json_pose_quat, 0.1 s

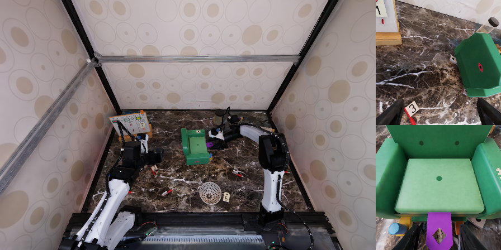R 395 -83 74, -7 82 -57, 100 8 0, 50. L 287 228 175, 74 -31 -60, -12 -93 34, 95. Camera -123 63 884, 64 -1 -77, -1 -100 1
{"right": {"position": [0.395, -0.083, 0.074], "rotation": [0.341, -0.602, -0.651, -0.312], "gripper": 0.050}, "left": {"position": [0.287, 0.228, 0.175], "rotation": [0.182, 0.894, 0.019, 0.409], "gripper": 0.095}}

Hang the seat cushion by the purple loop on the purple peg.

{"right": {"rotation": [0.341, -0.603, -0.651, -0.311], "gripper": 0.046}}
